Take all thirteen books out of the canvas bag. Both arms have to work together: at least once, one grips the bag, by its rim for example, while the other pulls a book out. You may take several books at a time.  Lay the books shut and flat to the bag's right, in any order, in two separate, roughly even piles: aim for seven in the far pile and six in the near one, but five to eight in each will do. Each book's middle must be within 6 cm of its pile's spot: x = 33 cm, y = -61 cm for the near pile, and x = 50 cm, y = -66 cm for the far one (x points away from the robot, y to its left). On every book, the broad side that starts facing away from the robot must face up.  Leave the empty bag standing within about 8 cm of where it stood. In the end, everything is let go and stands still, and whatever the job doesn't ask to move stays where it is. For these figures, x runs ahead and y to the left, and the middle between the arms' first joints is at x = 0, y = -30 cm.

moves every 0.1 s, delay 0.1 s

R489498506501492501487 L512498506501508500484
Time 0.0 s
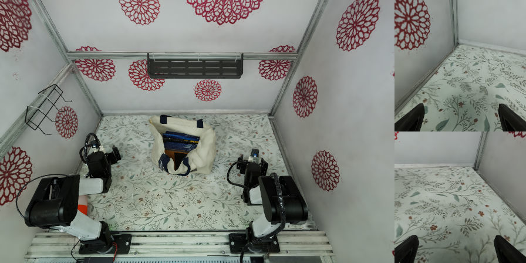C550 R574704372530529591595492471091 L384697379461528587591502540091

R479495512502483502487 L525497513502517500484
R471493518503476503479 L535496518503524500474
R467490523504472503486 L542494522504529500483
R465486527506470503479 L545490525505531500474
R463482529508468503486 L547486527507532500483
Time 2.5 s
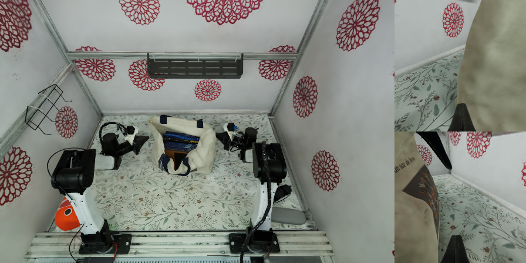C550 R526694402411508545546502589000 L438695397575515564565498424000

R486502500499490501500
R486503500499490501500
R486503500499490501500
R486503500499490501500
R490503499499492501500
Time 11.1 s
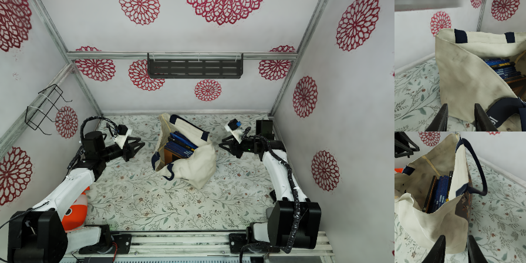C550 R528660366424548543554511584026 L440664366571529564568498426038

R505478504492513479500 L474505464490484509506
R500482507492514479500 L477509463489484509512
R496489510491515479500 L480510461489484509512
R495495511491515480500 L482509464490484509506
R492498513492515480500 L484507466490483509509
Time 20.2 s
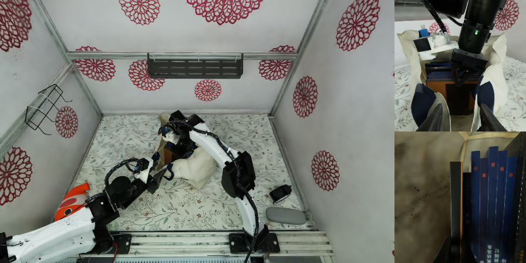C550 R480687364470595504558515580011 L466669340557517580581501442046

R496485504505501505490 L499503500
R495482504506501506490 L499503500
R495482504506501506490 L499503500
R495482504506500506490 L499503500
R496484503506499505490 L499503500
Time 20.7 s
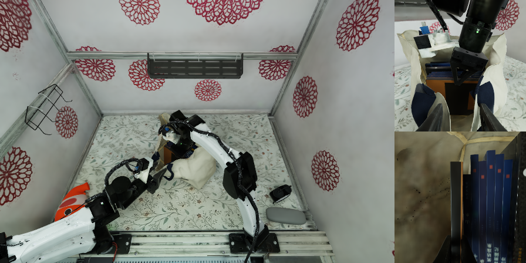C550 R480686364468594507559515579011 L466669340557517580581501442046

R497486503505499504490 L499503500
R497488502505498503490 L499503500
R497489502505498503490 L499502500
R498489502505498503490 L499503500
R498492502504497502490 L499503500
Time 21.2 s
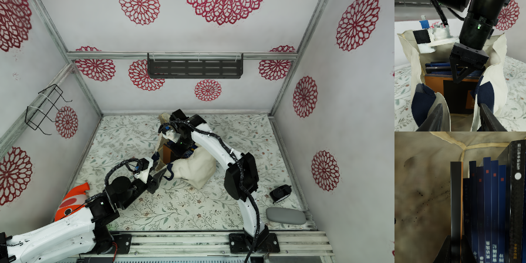C550 R479683365465593510560514579011 L466669340557517580581501442046

R499497501502497500490 L499503500
L499503500
R500502499 L499503500
R500502499 L499502500
R500502500 L499502500
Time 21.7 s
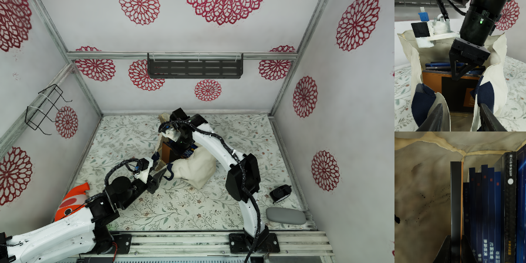C550 R479682365464593511558513580011 L466669340557517580581501442046

R501502500 L500503501
R501502500 L500503501
R501503500 L500502500
R501503500
R500503500
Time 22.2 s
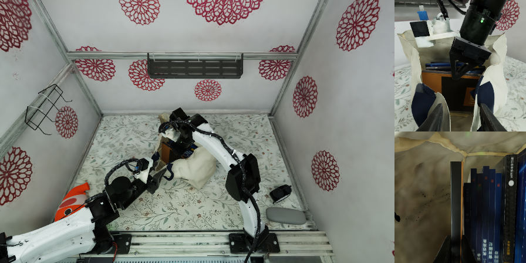C550 R479681365464592512557512582011 L466669340557517580581501442046

R500504500
R500504500
R500504500
R500504500
R500508500
R500511501
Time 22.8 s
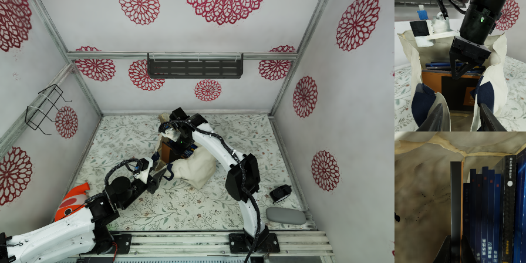C550 R479681365464593512557512581011 L465669340557517580581501442046

R500514501
R499517501498501499490
R499515502
R498511503
R497509503500500501514
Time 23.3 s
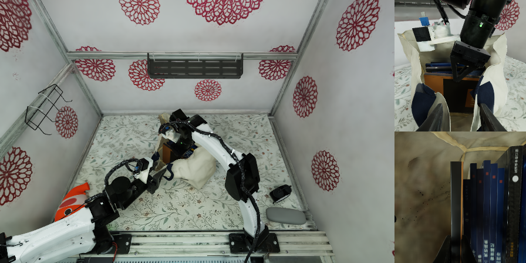C550 R479684365466593510558513581011 L465669340557517580581501442046

R497508503
R497508503500500501496
R497507504501500501487
R497504504501500501495
R497504504
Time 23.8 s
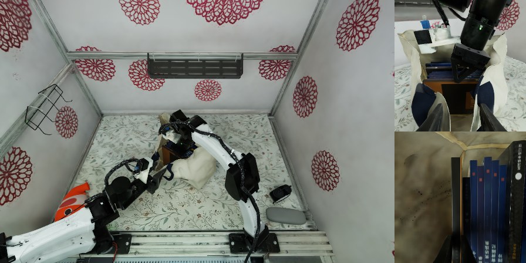C550 R480685365466594510559513580011 L465669340557517580581501442046

R496504503
R497503502
R499501502500501500515
R500500503499504500515
R501499504497508500521
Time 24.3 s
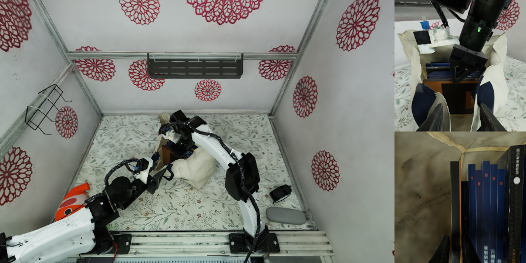C550 R479685366465593511559513580025 L465669340557517580581501442046

R503498504495511500513
R504498505495511500513
R504496505496511500506
R504498503497508500500
R504500502498505500500
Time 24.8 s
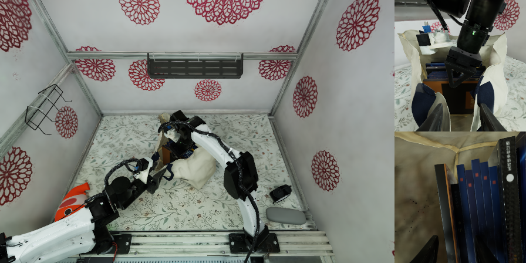C550 R479687367465593510567517572043 L465669340557517580581501442046

R503504501
R503507501
R503508500
R504510500
R502509498
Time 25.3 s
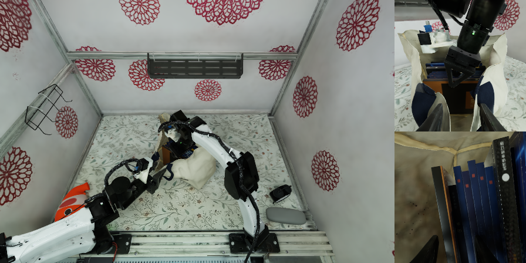C550 R479687367464593511569518571043 L465669340557517580581501442046

R501509496497502498500
R499509494496504498500
R498509491495505498500
R497509488494506498500
R496509486493506498500
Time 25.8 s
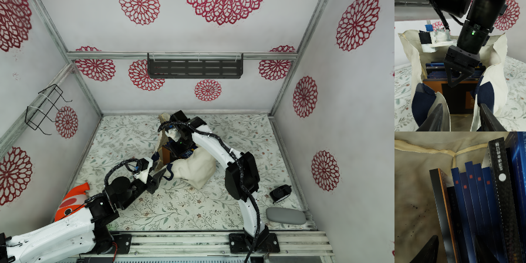C550 R479687368463592512572520567043 L465669340557517580582501442046

R495509483492505498494
R494509480492505498494
R494509479492505498495
R494509478492505498500
R495509479491505498500
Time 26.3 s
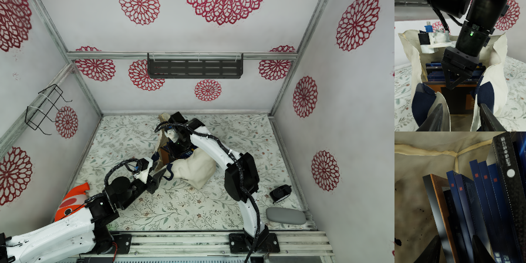C550 R476687365463592511576523561037 L465669340557517580582501442046

R497508480491505497500
R500508484492504497500
R501508485493503497500
R501507485493502497500
R501506485494501497500
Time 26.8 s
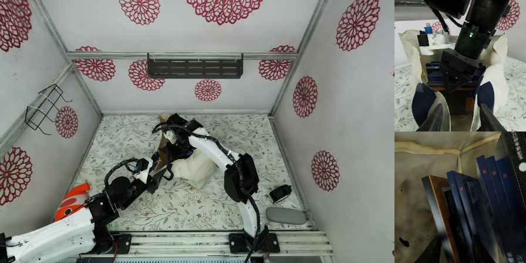C550 R475687364462592511578525558037 L465669340557517580582501442046

R502497486494501497500
R502488486494501497500
R503479486494501496500
R503472488495500497500
R506475496503497496506
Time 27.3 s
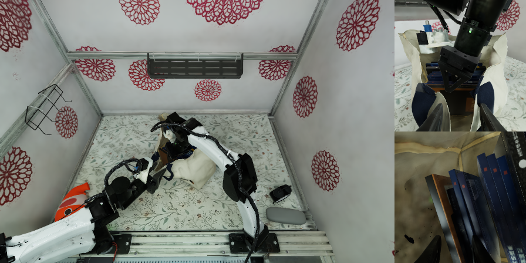C550 R474683363463593509579526556037 L465669340557517580582501442046

R511483501509495494506
R515492509515493491509
R517492516521491490505
R517487521526490490508
R515479526530489492505
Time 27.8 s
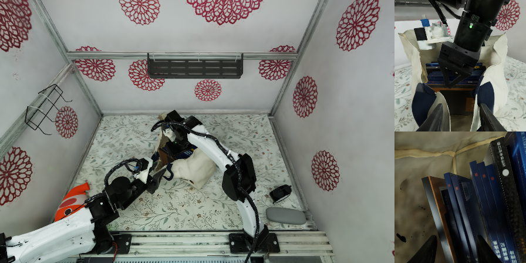C550 R478685366470594517576512563049 L465669340557517580582500442046

R514477527531490492500
R512480526529491492500
R511484524525494491500
R509485521521496491500
R506483515517498493500
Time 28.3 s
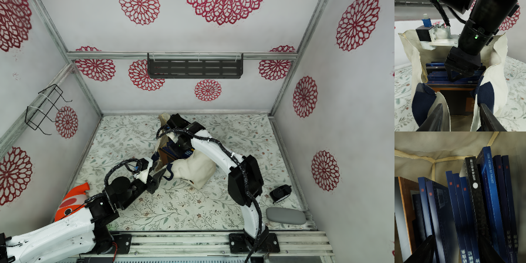C550 R482686374478590538570487570052 L465669340557517581582500442046

R505483511514498495500
R504485507511499496500
R505486506510499496500
R505485504508499497500
R504485504507499498500
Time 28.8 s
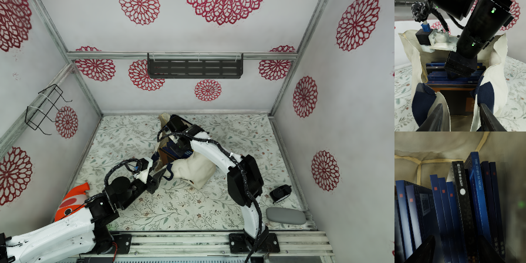C550 R484688378483587545568477570052 L465669340557517581582500442046

R504486504506499499500
R504487505506500500500
R504487504506500500500
R503485502505500500500
R503482502505500500500
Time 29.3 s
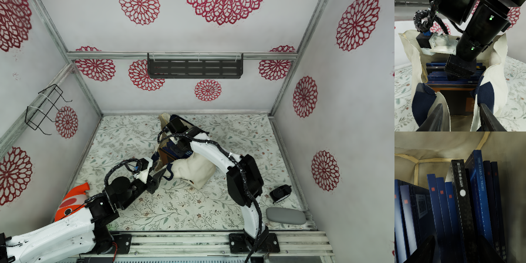C550 R483689378483587546567476570052 L465669340557517581582500442046

R503481502505500500500
R503481502505500500500
R503481501505500500500
R503481501505500500500
R503483501504500500500
R502489501
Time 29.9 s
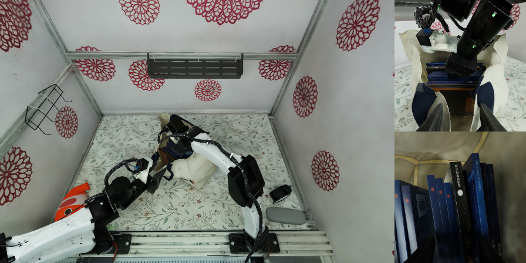C550 R484686378482585549567474570051 L465669340557517581582500442046

R501496501
hold
hold
hold
hold
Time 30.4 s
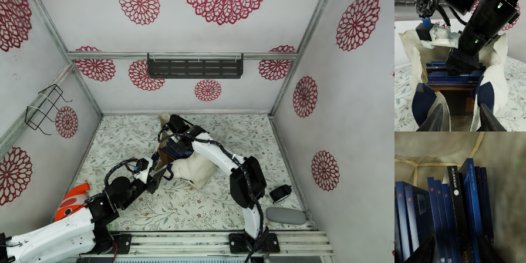C550 R484684378482585550567473569052 L465669340557517581582500442046

R499502501
R499502501
R499502501
R500503501
R500504501
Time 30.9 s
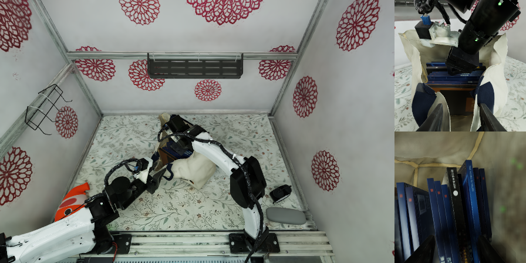C550 R484683378482585550567473569052 L465669340557517581582500442046

R500504501
R499505499
R498506498
R498509498
R498512499
R499514499
R499517498
R499519498
R500518498
R499514498
R499512498
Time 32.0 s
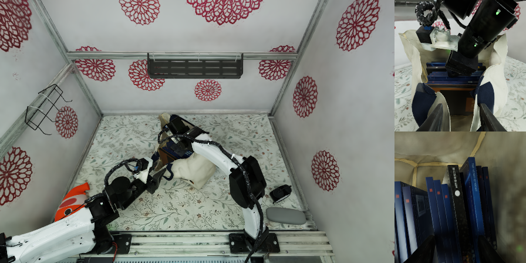C550 R484686379482584551567473569052 L465669340557517581582500442046

R500511498
R500511497
R500511498
R500510497
R501510497
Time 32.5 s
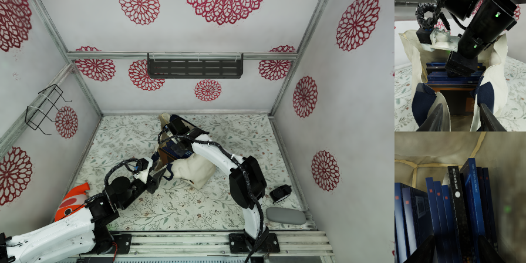C550 R484686379481584551567473569052 L465669340557517581582500442046

R501510497
R501510497
R501510496
R501510496
R502510496498500498500
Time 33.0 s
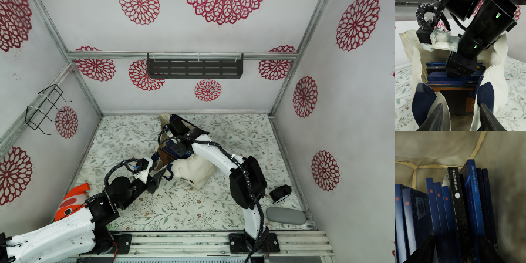C550 R483686379481583552567473569052 L465669340557517581582500442046

R502510497497500498500
R502502497497500498500
R502495496497500498500
R500494493497500498500
R498494491497500498500
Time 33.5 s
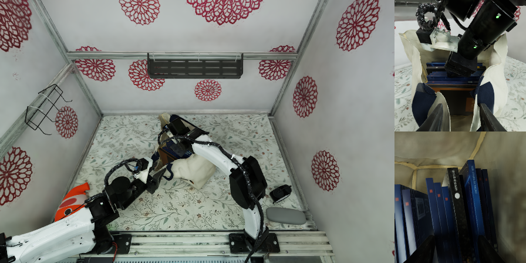C550 R483686379481583552567473569052 L465669340557517581582500442045

R499497492
R499498494
R499499497
R498499498
R498502498
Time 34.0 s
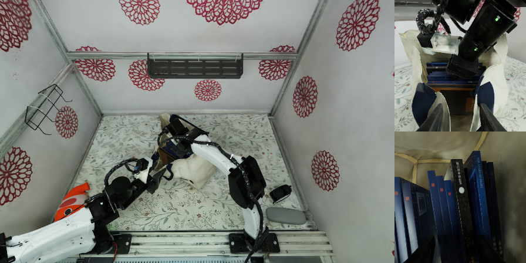C550 R484689377484585549567473569052 L465669340557517581582500442045

R497501500
R495496501
R496496500
R497496499
R497496498
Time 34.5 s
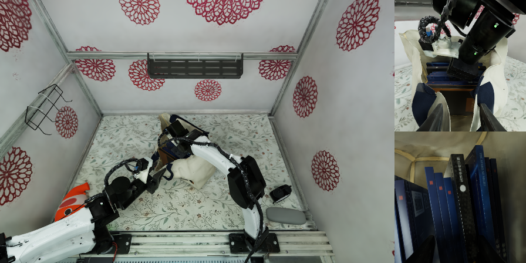C550 R484690378484585550567472569052 L465669340557517581582500442045

R497496498
R497496498
R497496498
R497496498
R497496498
R498496498
R498496498
R499496499
R499496499
R499496499
R499496499
R499496499
R499496499
R499496499
R499496499
R500497500
R500497500
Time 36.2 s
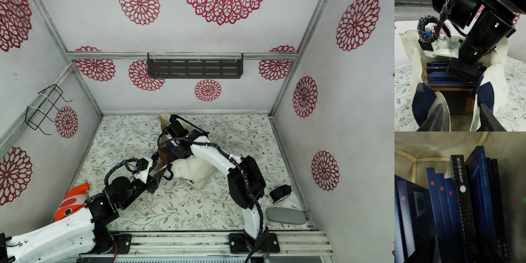C550 R484690377484585550567473569052 L465669340557517581582501443045

R500497501 L500500500500500500460
R500497501
R499496499499501501500
R499496497497501502500
R498496496496502502495
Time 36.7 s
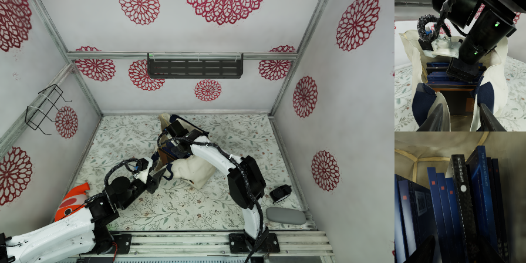C550 R483689376483586549567474569052 L465669340557517581582501443045

R499497496495503502495
R499499496495504502495
R499501496494504502500
R500505498495503500500
R501506500497502500500
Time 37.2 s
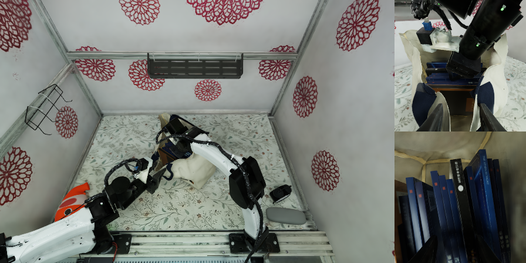C550 R482686374480588544570481569046 L465669340557517581582501443045

R501511502497501499500
R502514503496500499500
R502518503495498500500
R502521505494496501500
R502521505494496501500
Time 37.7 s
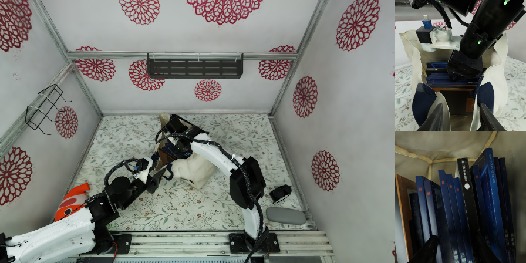C550 R481686372477589540569486571046 L465669340557517581582501443045

R504524507496496499495
R505526507497496498495
R504529507498495497500
R504531506497495496500
R505533505496495496500
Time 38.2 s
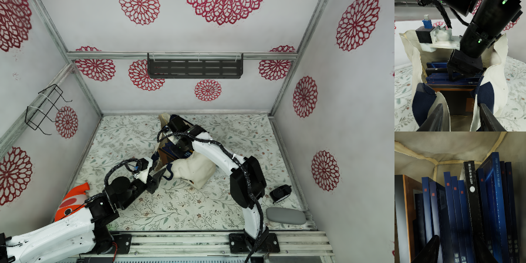C550 R481686373473588539565488575041 L465669340556517581582501443045

R506533503496496496500
R506532503495498496500
R507533502495499495500
R507533501494499495500
R507533501494499495460
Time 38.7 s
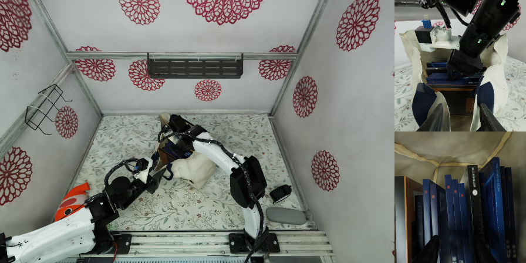C550 R480686374471587539563487576041 L465669340556517581582501443045

R507532500494500495460
R506533497493500495481
R506532496493500494500
R507532497494500494500
R508532497494501493500
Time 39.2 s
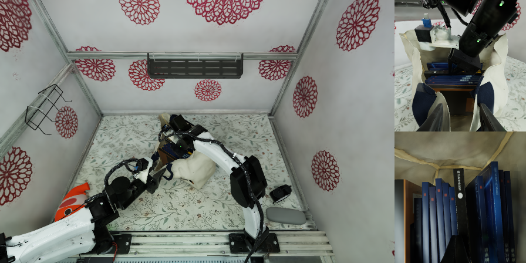C550 R480686375469587539563488577000 L465669340556517581582501443045

R508532497494501493500
R509532497494501493500
R509532497494501493500
R509532497494501493500
R509532497493501493500
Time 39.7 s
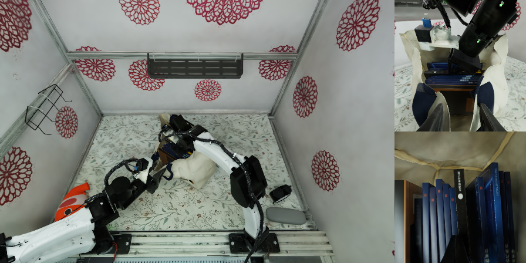C550 R480686375469586539563488577000 L465669340556517581582501443045

R509532497493501493500
R509532497493501493500
R509532497493501493500
R509532497493501492500
R510532497493501492500
R510532497493501492500
R510532497493501492500
R510532497493501492500
R500500500500500500500
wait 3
R501501497495500501500
R501500490484501504500
R502497482474502507500
R503492483474504508500
R503488487482504507500
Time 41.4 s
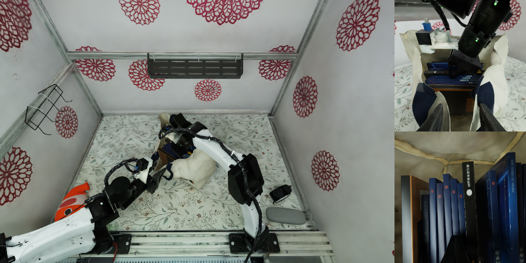C550 R480688372465591523563505577000 L465669340556517581582501443045

R502488490490503505500
R499491494496501503500
R499491500
R499490503
R499490505502502502500
